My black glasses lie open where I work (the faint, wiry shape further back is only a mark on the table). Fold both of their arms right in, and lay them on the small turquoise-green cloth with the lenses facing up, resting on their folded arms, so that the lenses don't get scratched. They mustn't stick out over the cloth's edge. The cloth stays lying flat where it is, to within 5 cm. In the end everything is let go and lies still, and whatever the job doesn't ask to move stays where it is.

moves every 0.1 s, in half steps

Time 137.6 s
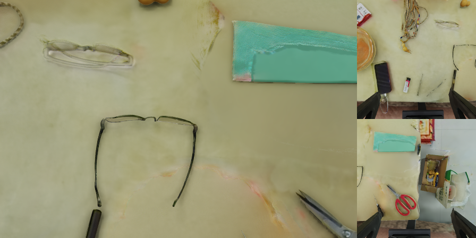C560 R583602318500589546600501497092 L418600318499587549600502499092

R490506502500504502460 L509510505498500500484
R477514505499508506460 L519518511494500499484
R456526512499514510460 L535534523490500497492
R441532514498522514460 L545546535488500496500
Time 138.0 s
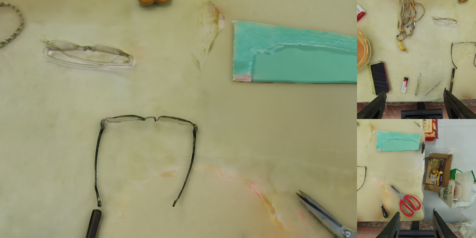C560 R578605319498589545600505496031 L422603320501589545600501495076

R448528511498524514460 L540546532488498496500
R450530509498530514479 L540546530486494496500
R446532512498532514500 L544546531487494494500
R442534512498532516500 L548546533487494494500
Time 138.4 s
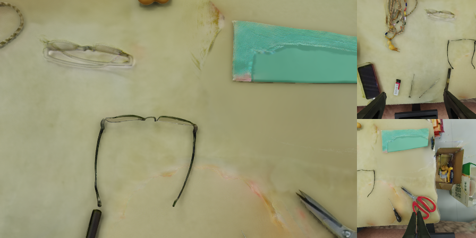C560 R567612321495590543598512486000 L430612325503593537600499494076

R441536514498534516500 L548552533487494494500
R441538516497536518500 L551552536486494496500
R443538516496534516500 L550550534486496496500
R441544518493534517500 L549550536486496496500
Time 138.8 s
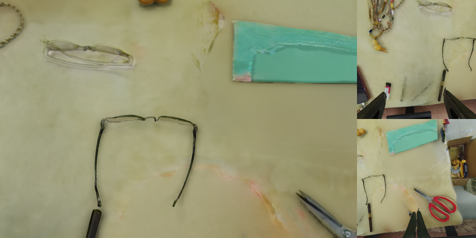C560 R555618323493590542594520473000 L438621331505596528600497493076

R439546519493534517500 L551550536487496494500
R441546518494534515500 L549546536489496494500
R441544518494534515500 L553544538489496494500
R439546519494534515500 L557542541489496492500
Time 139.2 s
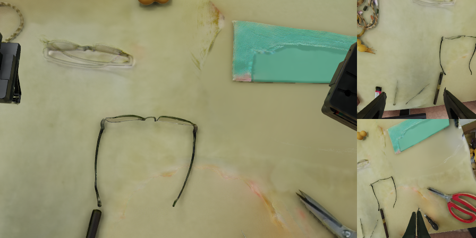C560 R544625326490591541588527461000 L445632335506598518600496493076

R441544518494534515500 L558536543493496493500
R441546518494534515500 L560534545493496491500
R439546519494534515500 L564532546492498489500
R441546518494532515500 L564532546492498489500
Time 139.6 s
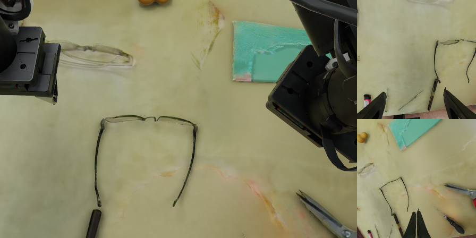C560 R534632328488591540580533450000 L452639340506599511600495493076

R439548517494532515500 L565536542492498489500
R439548517494532515500 L567538540490498488500
R441546518494530513500 L565536540490498488500
R441550516494530513500 L563544538490498488500
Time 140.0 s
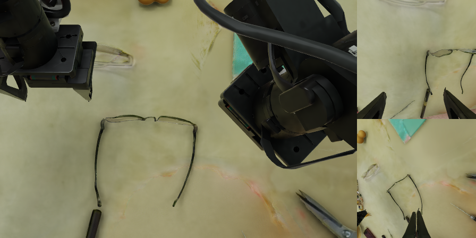C560 R521640331484591538568538438000 L462649347509600503599491492076

R437550517494532513500 L562548535488498488500
R439546517494530513500 L558546531487498490500
R447542516494528511500 L554542528489498490500
R455526520498526512500 L549534523491498491500
